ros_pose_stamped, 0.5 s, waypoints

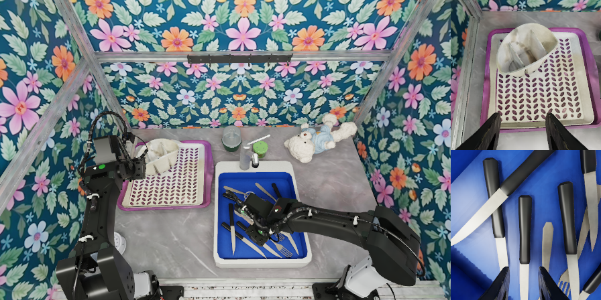R 188 -35 58, 16 18 -97, 74 -67 0, 31. L 368 371 216, 65 -2 -76, -3 -100 0, 50. Camera -109 70 892, 63 0 -78, -1 -100 -1
right_pose: {position: {x: 0.1883, y: -0.0349, z: 0.0581}, orientation: {x: -0.907, y: -0.402, z: -0.112, w: 0.051}}
right_gripper: {position: 0.0314}
left_pose: {position: {x: 0.3679, y: 0.3714, z: 0.2164}, orientation: {x: 0.937, y: -0.012, z: 0.348, w: 0.004}}
left_gripper: {position: 0.0500}

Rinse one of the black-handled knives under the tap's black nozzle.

right_pose: {position: {x: 0.1876, y: -0.0355, z: 0.0273}, orientation: {x: -0.906, y: -0.404, z: -0.113, w: 0.053}}
right_gripper: {position: 0.0311}
left_pose: {position: {x: 0.3681, y: 0.3713, z: 0.2164}, orientation: {x: 0.937, y: -0.012, z: 0.348, w: 0.004}}
left_gripper: {position: 0.0501}
